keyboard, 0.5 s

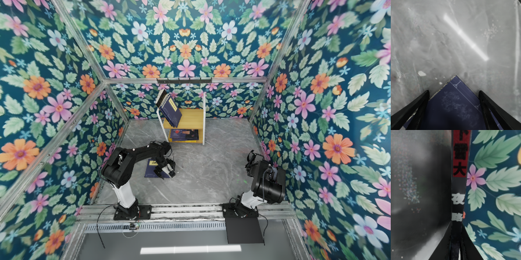R 478 863 326, 77 63 7, 63 -78 5, 13. L -188 876 339, 23 94 -26, -72 -2 -70, 89. Camera 891, 0 77 64, 100 0 0

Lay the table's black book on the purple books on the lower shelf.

R> a5 r18 s2 e1 x13 L> a25 w37 q8 x1
